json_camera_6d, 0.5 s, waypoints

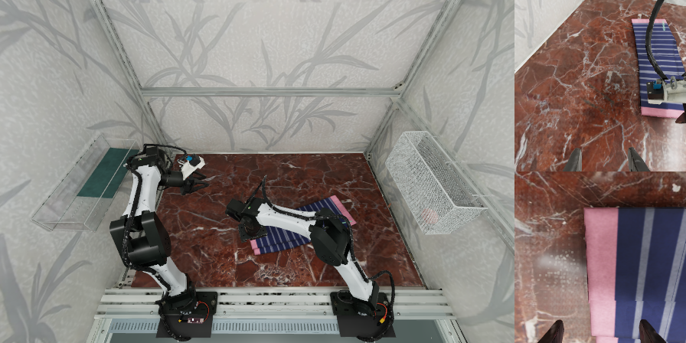R -21 268 873, -3 57 82, 96 -21 18, 56. L -202 37 810, 78 10 62, 39 69 -60, 35. Camera 887, -1 -63 -77
{"right": {"position": [-0.021, 0.268, 0.873], "rotation": [-0.274, -0.795, 0.540, 0.961, -0.209, 0.181], "gripper": 0.056}, "left": {"position": [-0.202, 0.037, 0.810], "rotation": [0.487, -0.713, -0.504, 0.392, 0.695, -0.603], "gripper": 0.035}}

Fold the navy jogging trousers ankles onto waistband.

{"right": {"position": [-0.020, 0.263, 0.878], "rotation": [-0.264, -0.811, 0.522, 0.964, -0.219, 0.149], "gripper": 0.058}, "left": {"position": [-0.203, 0.036, 0.810], "rotation": [0.487, -0.713, -0.504, 0.393, 0.694, -0.603], "gripper": 0.036}}
